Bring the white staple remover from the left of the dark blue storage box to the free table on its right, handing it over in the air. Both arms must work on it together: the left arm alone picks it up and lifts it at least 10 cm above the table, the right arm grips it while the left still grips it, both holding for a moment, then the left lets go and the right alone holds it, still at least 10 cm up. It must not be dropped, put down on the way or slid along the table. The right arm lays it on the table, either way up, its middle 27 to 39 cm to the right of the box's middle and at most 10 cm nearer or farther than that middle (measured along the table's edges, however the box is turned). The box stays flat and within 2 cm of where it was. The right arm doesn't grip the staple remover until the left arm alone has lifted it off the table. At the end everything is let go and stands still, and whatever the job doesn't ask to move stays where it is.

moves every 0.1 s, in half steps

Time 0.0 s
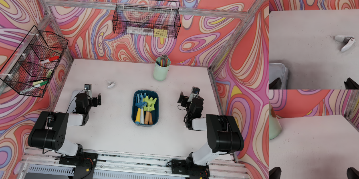C557 R592704375520531593598503478097 L431710375503547588599508493096

L504498504492508503460
L509498507486518507460
L521492521479528512460
L530484530475536514471
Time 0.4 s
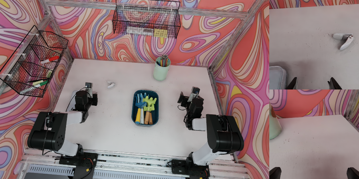C557 R592704375520531593598503478097 L433710378507552585598510486041

L540490531469542514481
L542502525463544517495
L541520517457546517500
L541536513453546517500
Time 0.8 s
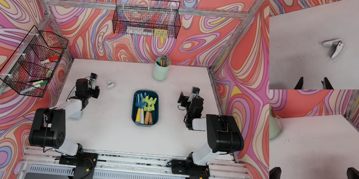C557 R592704375520531593598503478097 L439705387518562576593514466029

L543542509453546517500
L543538507453546517500
L545536507455546517500
L543536507455546517500
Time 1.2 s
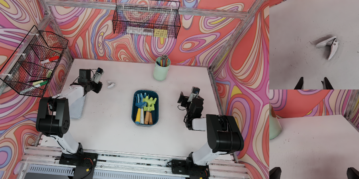C557 R592704375520531593598503478097 L443707394524577559584514447029

L546538501457546515500
L542540493461542513500
L535536485465536511500
L527530478472526506500
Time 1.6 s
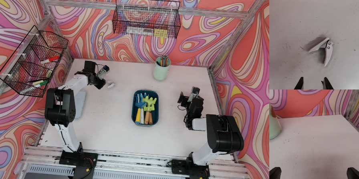C557 R592704375520531593598503478097 L448710398527586543572511432029

L523524480474524504500
L523522482476524504500
L524520492476524504500
L525522490476526506500
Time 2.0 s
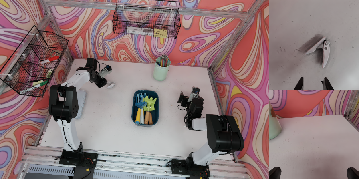C557 R592704375520531593598503478097 L449712399528590534566508425029

L523522484478522504500
L523522480474524504500
L521522480472526506500
L517518483476522504500
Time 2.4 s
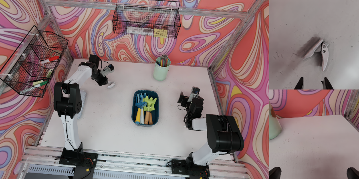C557 R592704375520531593598503478097 L451713401527593526559505419029

L514518475480516501500
L512518467482512499500
L512514473486508499500
L513512481490506497500
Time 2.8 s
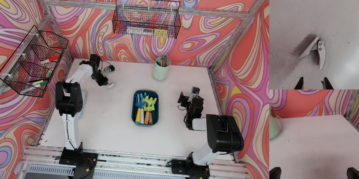C557 R592704375520531593598503478097 L451713399527594520556502417029

L513512485492506497500
L511510487494506496500
L509508491494504498500
L506502496
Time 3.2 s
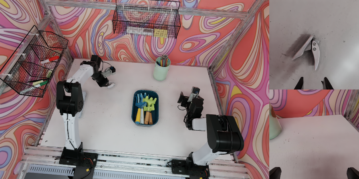C557 R592704375520531593598503478097 L453715397528595516554499416029

hold
hold
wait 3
L504516504
L510530505
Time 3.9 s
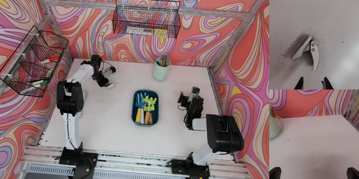C557 R592704375520531593598503478097 L453715397528595516553498415029

L515536507502498500500
L514542505
L510542503
L507536508
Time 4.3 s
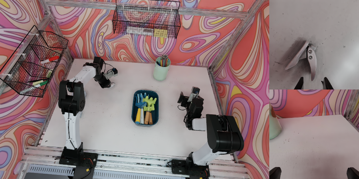C557 R592704375520531593598503478097 L456719397529594516552499415029

L503528508
L502526506
L502526504
L504530502
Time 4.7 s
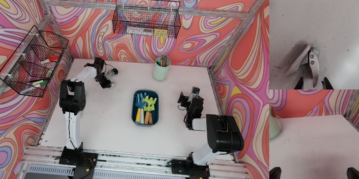C557 R592704375520531593598503478097 L456721399529594517552499415029

L504530500
L502530500
L500522500
L498518500
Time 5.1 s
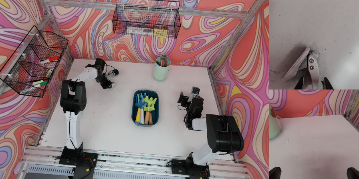C557 R592704375520531593598503478097 L457724399529594517552499415029

L498516498
L498516498
L498516496
L498516496
L498512496
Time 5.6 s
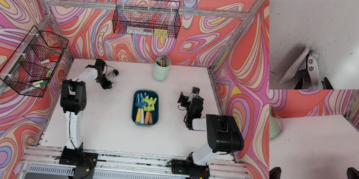C557 R592704375520531593598503478097 L457725399529594517553498415029

L498508500
L498504502
L496502500
L496502500
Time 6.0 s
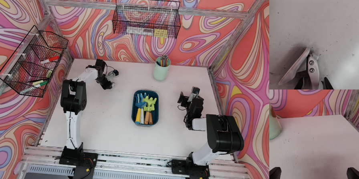C557 R592704375520531593598503478097 L457725399529594517554499416029

hold
hold
hold
L500500500500500500471
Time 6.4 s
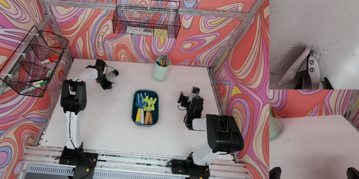C557 R592704375520531593598503478097 L457726399528594517554499416020

L500498500500500500471
L500498500500500500490
L500498498500500500491
L500498500500500500491
hold
R492494499499494508460 L498488498
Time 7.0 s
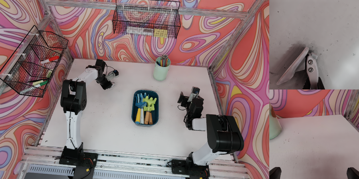C557 R592705375520531593598503478087 L457726399528594517554499416010

R486490495497488514460 L496478496
R465476490496482524460 L496458494498498496491
R451460487496478530471 L495436490496496494491
R439454482495476536480 L507420483489488483491
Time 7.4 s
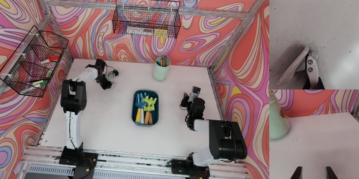C557 R588701374510534593598511485032 L457724397528595514555496416010

R430458481493474539494 L523406478484480473491
R426464481491472539500 L540402467479476463491
R421466482489470539500 L549400458477472460491
R420466480489470541500 L555396454477470456491
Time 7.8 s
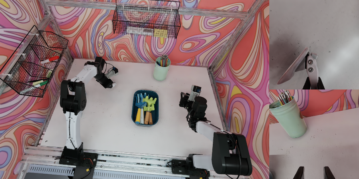C557 R579696371493538592596527496029 L461717393538592506562479425010

R420460480489470541500 L561392454477468456491
R420460478491470541500 L561394454477468454491
R418458478491470541500 L565400449475470454491
R418458476491470541500 L568406443473470454491
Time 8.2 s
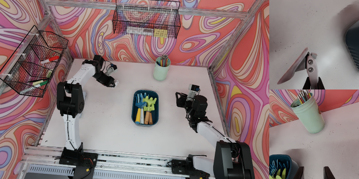C557 R568692368474539588589544506029 L468707387554584503568459440010

R420454478491470541500 L570406445473472454491
R422450477493470541500 L568404447473470454491
R422448477495470540500 L567400455477470454491
R422448475495470538500 L567400457479470451491
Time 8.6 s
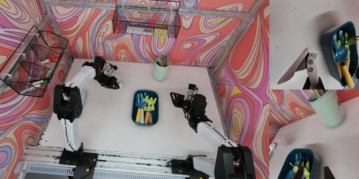C557 R557688365457537582579560515029 L477699378567574500568439459010

R420448476495470538500 L567398459479470451491
R422444475495470540500 L567398461479470451491
R422442475497470540500 L566396465481470451491
R424440477499472540500 L566396465481470451491
